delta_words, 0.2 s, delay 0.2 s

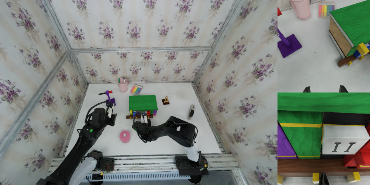R 45 860 436, 2 47 88, 100 -6 1, 0. L -175 707 392, 27 59 76, 94 0 -33, 39. Camera 884, 0 77 64, 100 0 0

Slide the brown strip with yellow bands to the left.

R left 12 down 1 near 1 tipnear 1 ccw 1 tipleft 2 L right 0 open 1
